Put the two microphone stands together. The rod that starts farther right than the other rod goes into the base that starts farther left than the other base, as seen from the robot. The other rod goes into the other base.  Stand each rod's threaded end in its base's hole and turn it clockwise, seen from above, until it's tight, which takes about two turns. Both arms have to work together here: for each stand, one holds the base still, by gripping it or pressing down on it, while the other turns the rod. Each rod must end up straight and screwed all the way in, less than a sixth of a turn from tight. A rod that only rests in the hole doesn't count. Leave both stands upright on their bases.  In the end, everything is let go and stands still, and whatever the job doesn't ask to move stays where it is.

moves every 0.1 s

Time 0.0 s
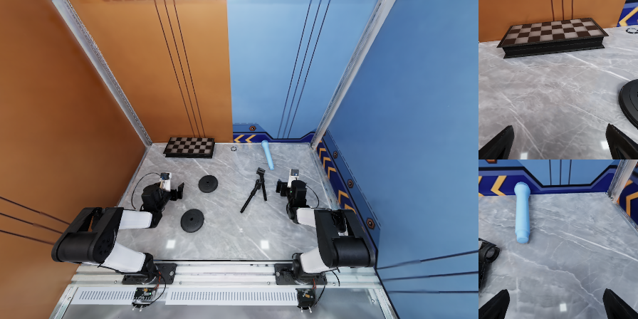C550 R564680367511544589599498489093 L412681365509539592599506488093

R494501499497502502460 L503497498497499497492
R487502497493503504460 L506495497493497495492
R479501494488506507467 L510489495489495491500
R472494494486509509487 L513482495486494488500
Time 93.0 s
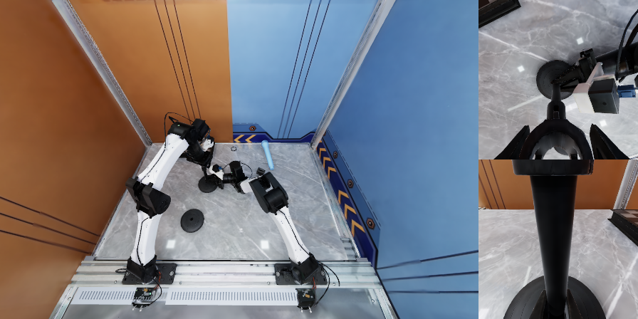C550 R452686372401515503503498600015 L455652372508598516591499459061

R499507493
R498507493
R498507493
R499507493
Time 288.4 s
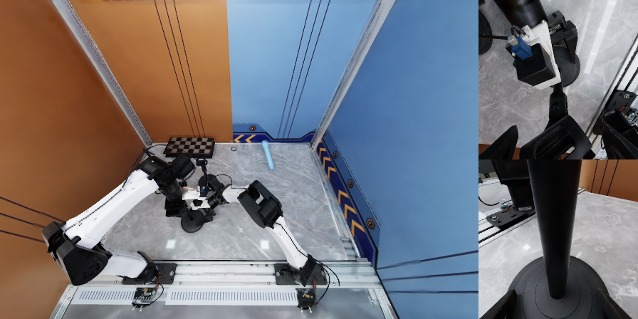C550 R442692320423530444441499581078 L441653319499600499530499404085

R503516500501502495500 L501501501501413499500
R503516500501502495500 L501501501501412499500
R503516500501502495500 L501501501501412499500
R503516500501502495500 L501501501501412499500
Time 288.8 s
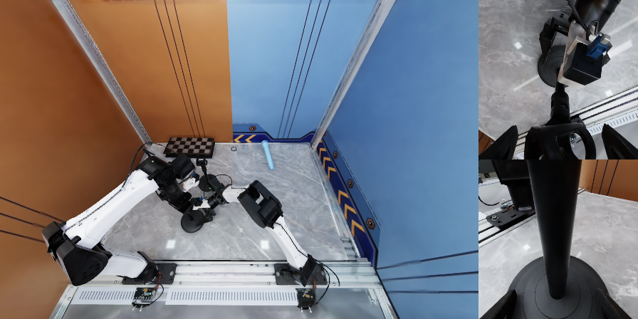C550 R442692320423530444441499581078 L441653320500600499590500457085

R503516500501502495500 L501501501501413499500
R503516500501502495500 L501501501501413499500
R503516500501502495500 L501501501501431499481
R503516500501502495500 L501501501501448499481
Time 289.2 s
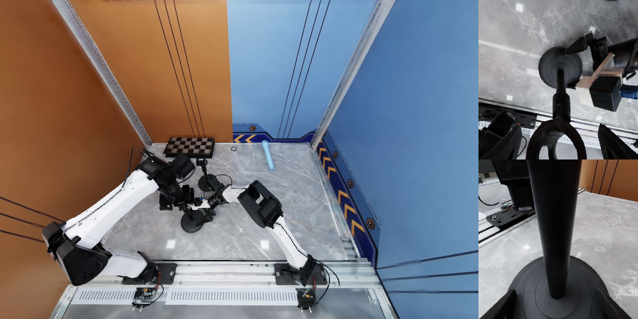C550 R442692320423530444441499581078 L441653320500600499595501531072

R503516500501502495500 L501501501501469499460
R503516500501502495500 L501501501501482499465
R503516500501502495500 L501501501501491499478
R503516500501502495500 L501501501501495500495
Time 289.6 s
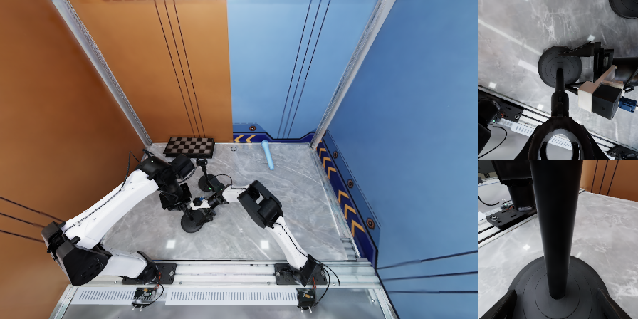C550 R442692320423530444441499581078 L441653320500600499587500549037

R503516500501502495500 L501501501
R503516500501502495500 L501501502
R503516500501502495500 L500503501501508500506
R503516500501502495500 L500504501501517500500
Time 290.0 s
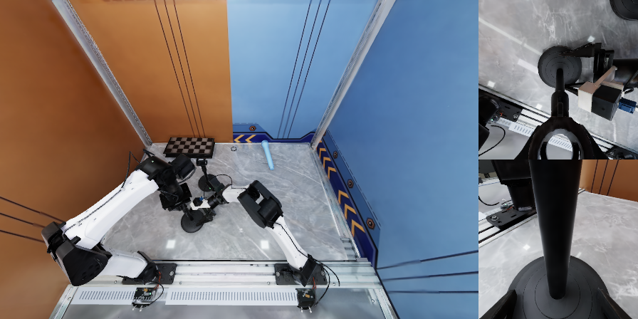C550 R442692320423530444441499581078 L441653320500600499587500549036

R503516500501502495500 L500504501501536500500
R503516500501502495500 L500504501501553500500
R503516500501502495500 L501504502500565500500
R503516500501502495500 L501504502500571500500
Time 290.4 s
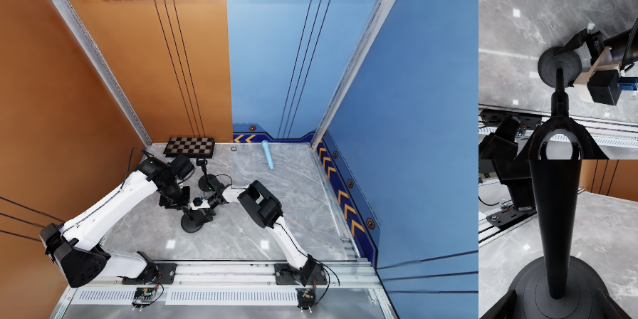C550 R442692320423530444441499581078 L441653320500600500600500507036

R503516500501502495500 L501504502500574500500
R503516500501502495500 L501504502500576500500
R503516500501502495500 L501504502500556500500
R503516500501502495500 L501504501500536500500
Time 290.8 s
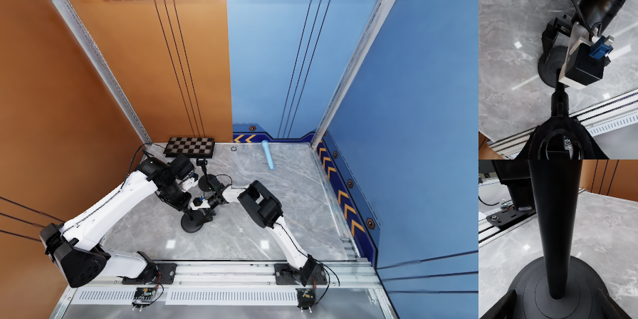C550 R442692320423530444441499581078 L441653320500600500586500449036

R503516500501502495500 L501504501500519500500
R503516500501502495500 L501504501499511500500
R503516500501502495500 L501504501499507500500
R503516500501502495500 L501504501499505500500
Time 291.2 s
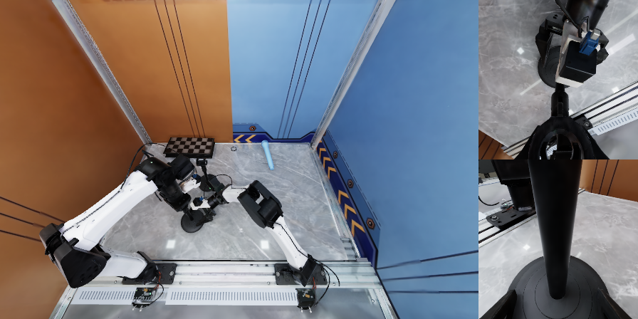C550 R442692320423530444441499581078 L441653320500600500580500439036

R503516500501502495500 L501504501499503500500
R503516500501502495500 L501504500
R503516500501502495500 L500504499
R503516500501502495500 L500504499
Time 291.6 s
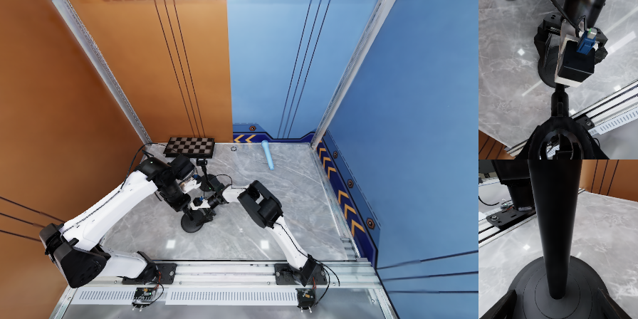C550 R442692320423530444441499581078 L441653320500600500578500437036

R503516500501502495500 L500504499
R503516500501502495500 L500504499
R503516500501502495500 L500504499
R503516500501502495500 L500504499499508500500
R503516500501502495500 L500504499499516500500
R503516500501502495500 L500504499499529501500
R503516500501502495500 L500504499498538501500
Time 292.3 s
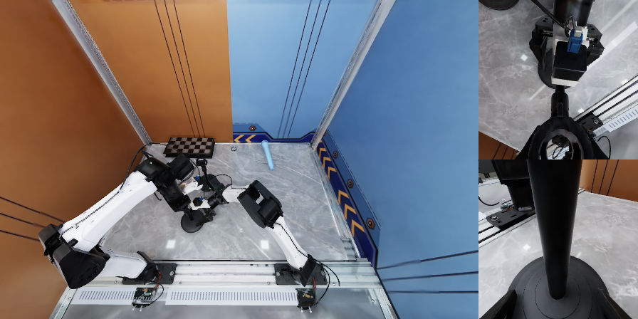C550 R442692320423530444441499581078 L441653320501600501566501425036

R503516500501502495500 L500504499498545501500
R503516500501502495500 L500504499498549501500
R503516500501502495500 L500504499498536501500
R503516500501502495500 L500503499498523501500
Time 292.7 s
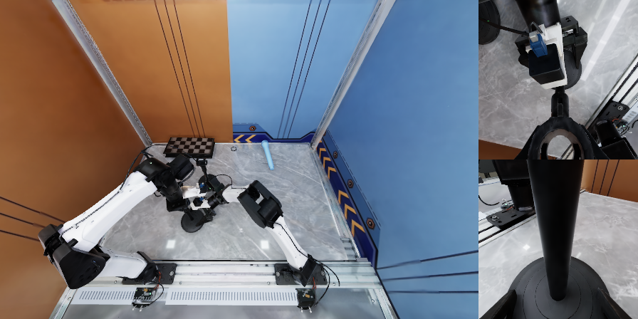C550 R442691320423530444441499581078 L442653320501600502533501406037

R503516500501503495500 L500503498498513501500
R503516500501503494500 L499503498498508502500
R503516500501503494500 L499503498498505502500
R504516500501503494500 L499503498498504502500
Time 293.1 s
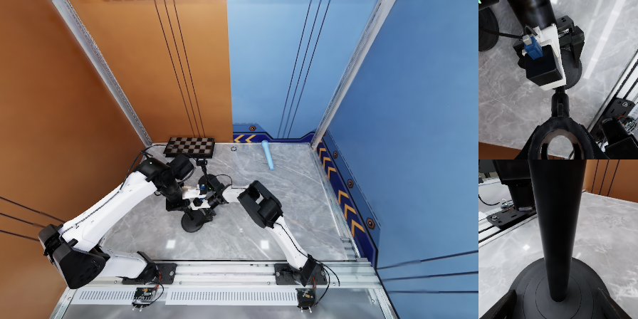C550 R442691320423530444441499581078 L442653320501600502528501404037

R503516500501503494500 L499503498498503502500
R503516500501503494500 L499503498498503502500
R503516500501503494500 L499503498498502502500
R504516500501503494500 L499503498498502502500
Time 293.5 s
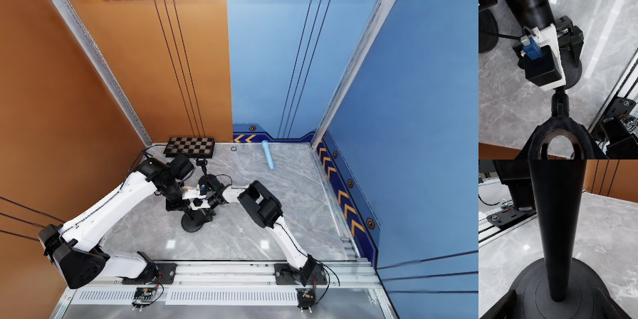C550 R442691320423530444441499581078 L442653320501600502526501403037

R503516500501503494500 L499503498
R503516500501503494500 L499503498
R504516500501503494500 L499503498
R504516500501503494500 L499503499498508502500
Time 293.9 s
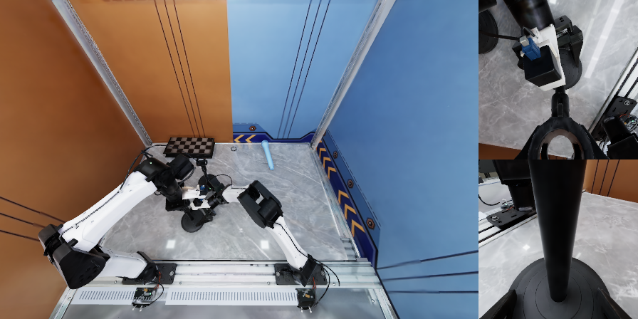C550 R442691320423530444441499581078 L442653320501600502525501403037

R504516500501503494500 L500503500498516502500
R504516500501503494500 L500503500498527502500
R504517501501503494500 L500503499498535502500
R504516501501503494500 L499503499498528502500
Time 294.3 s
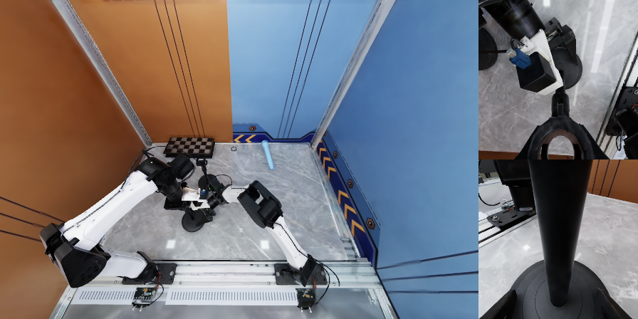C550 R442691319423530444441498580078 L442653320502600502502502400037

R504517501501503494500 L498503498498518502500
R504517502501503494500 L498503498498509502500
R504516502501503494500 L497503498498504502500
R504516502501503494500 L497502498498502503500
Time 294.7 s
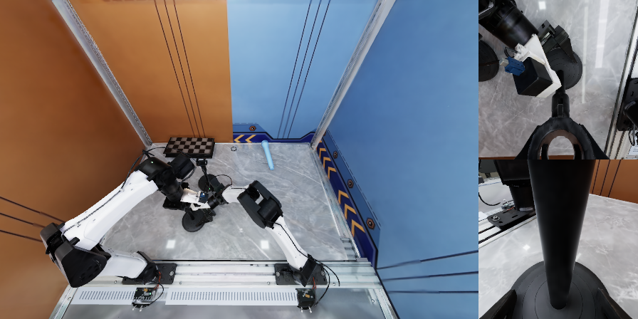C550 R442691319423530444440498580078 L442653320502600502492502400037

R504516502501503494500 L497502497498502502500
R504516502501503494500 L497503498498501502500
R504516502501503494500 L497503498498501503500
R504516502501503494500 L497502498498500503500
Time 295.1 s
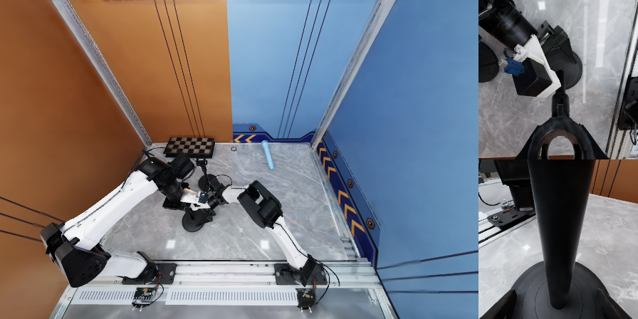C550 R442691319423530444440498580078 L442653320502600502490502401037

R503516502501503494500 L497502498498500502500
R503516502501503494500 L497503497498500502500
R503516502501503494500 L497502497498499502500
R503516502501503494500 L497502498498499502500
R502512502501502496500 L498502498498499502540
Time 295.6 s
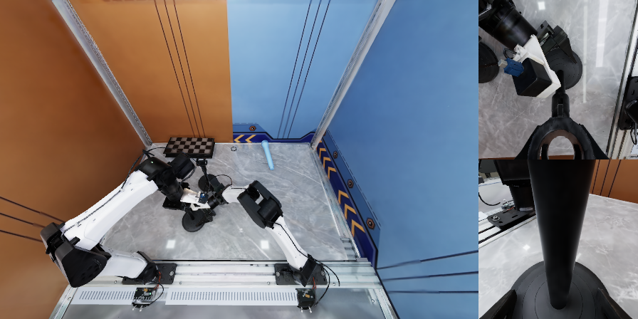C550 R442691319423530444440498580078 L442654320502600501489501401044

R502508501501502497500 L498501498498499502540
R500503501500501499500 L500495500499498502533
R499497500500500500500 L502485502502497500510
R501492500 L503477503504496499506
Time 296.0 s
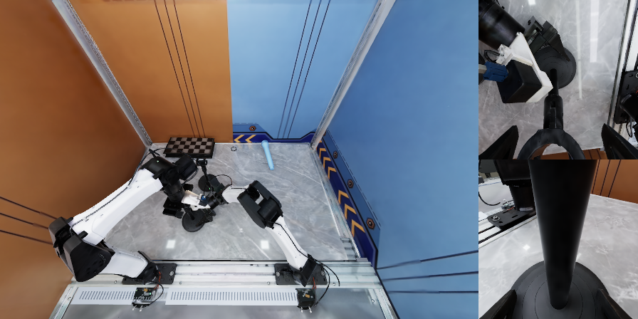C550 R442691319423530444440498580078 L442655319498600496486495401085

R502488501 L503473505505496498500
R506485504 L502467504508495496500
R510483507 L501463503510495494500
R514481509 L501455503514495490500
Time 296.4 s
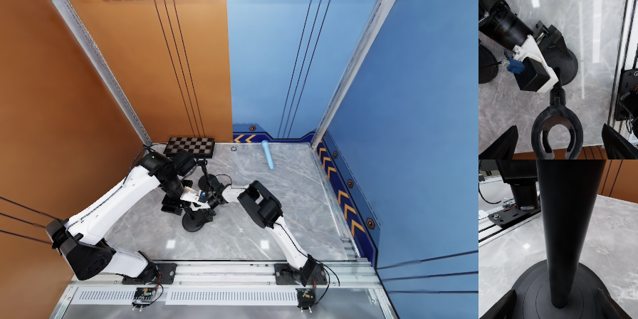C550 R443691319424531443440497580078 L443649320500600499486499401085

R517479510 L500446502518495487500
R515479510 L500452501517495488500
R518472512 L500449500519495487500
R519466513 L500450500519495486500
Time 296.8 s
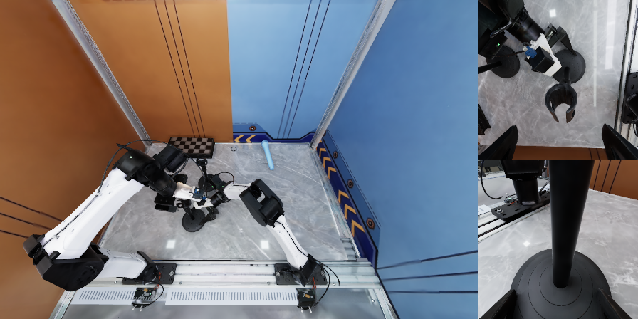C550 R447692322424534444440497580078 L443637320508599512486513402085

R515466510497500501500 L501459502516495488500
R520455514497500503500 L500459502516495488500
R524444517498499505500 L500461502515495488500
R522442517499499508500 L501467502513495489500
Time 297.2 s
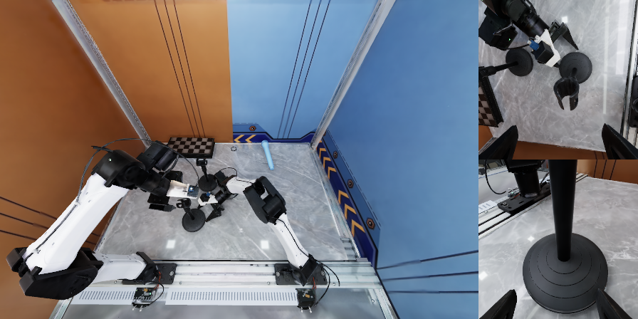C550 R454691326426539444441504581078 L443630320514597521487523404085

R516443515499499511500 L501472502510495490500
R510449507498499511500 L501478502508495492500
R505451503498498511500 L502481503507495492500
R502451505499499512500 L502482502507496493500
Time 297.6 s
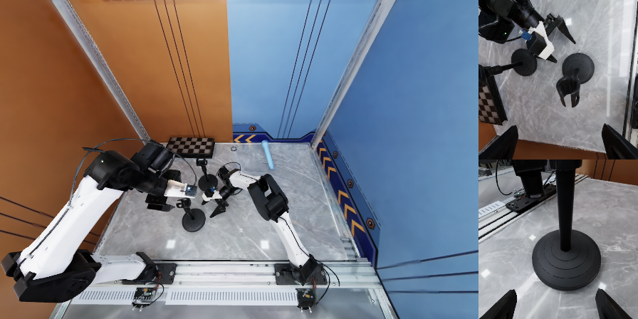C550 R458687328428539443440504580078 L443628320516596524488526404085

R502452508500500513500 L502482502507496493500
R503454510499501512500 L502484502506496493500
R500456509499501512500 L502488502505496494500
R497457508499501512500 L503494503503497496500
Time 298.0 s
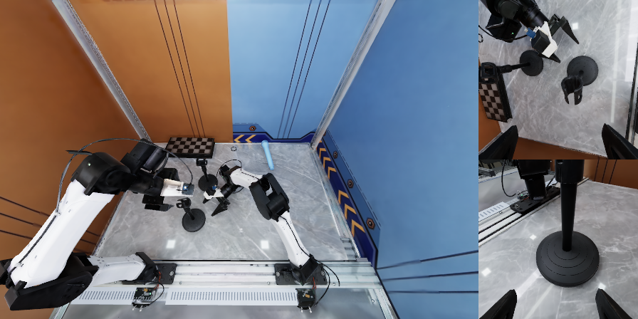C550 R460685329428539443439504579078 L442624319519594529490531405085

R496461506499501512500 L502498503501498498500
R495463506498502512500 L502500503
R495463507499502512500 L501501502
R495463507499502512500
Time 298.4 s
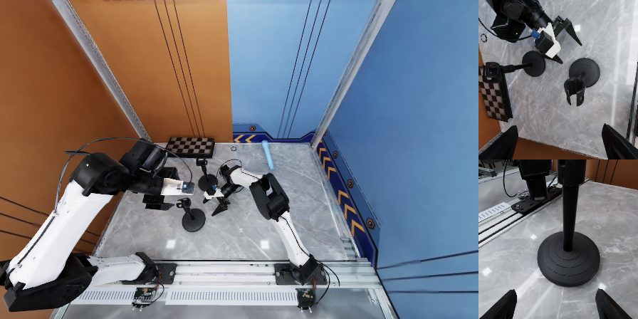C550 R461684329428539442439504579078 L443624320521593531493533406085

R494463507499502512500
R494465505498501511500
R495469501498501510500
R496476499498500507500
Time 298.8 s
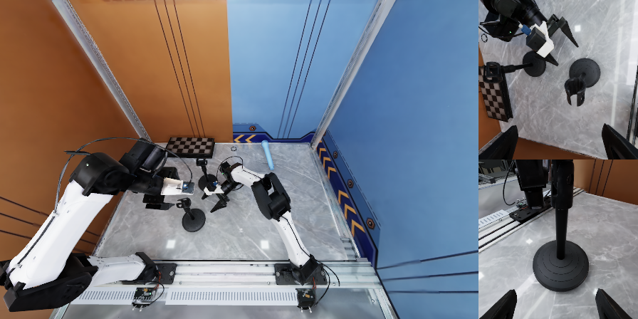C550 R460677331425534444440499580078 L443624320521593531493533406085

R498486498498500505500
R500497498
R500503499
R501505499
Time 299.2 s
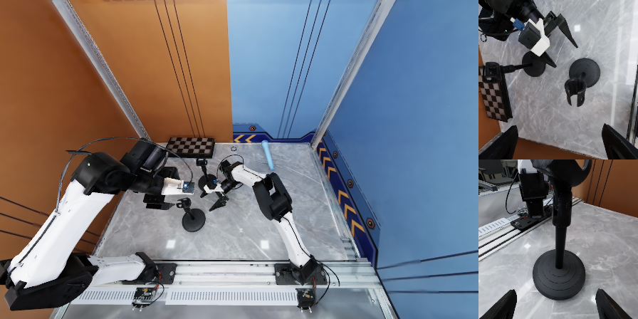C550 R459674331423530443440497580078 L443624320520593530493532406085

R501506499
R501506499
R501506499
R501506499
R501506499
R501505499
R500504500
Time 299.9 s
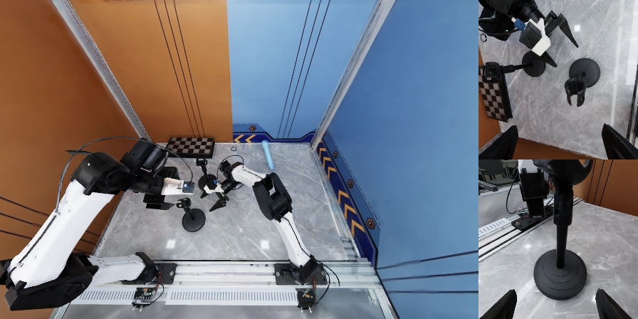C550 R459674331424530443440498580078 L443624320520593530493532406085

R500503500
R500503501
R500503501
R500503501
R500503501
R500503501
R500503501
R500503500
R500502501
hold
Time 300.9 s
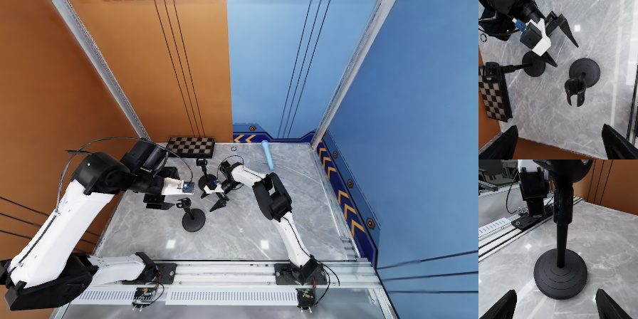C550 R459675331424530443440498580078 L443624320520593530493532406085

hold
hold
hold
hold
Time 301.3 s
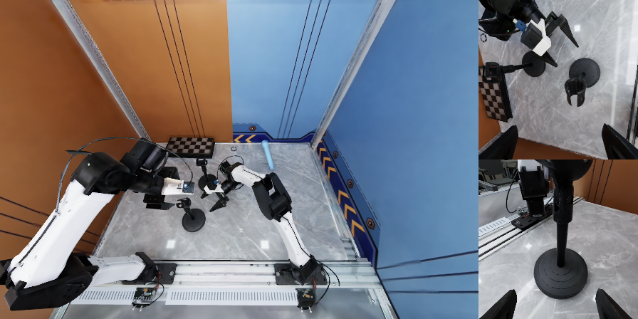C550 R459675331424531443440499580078 L443624320520593530493532406085

done
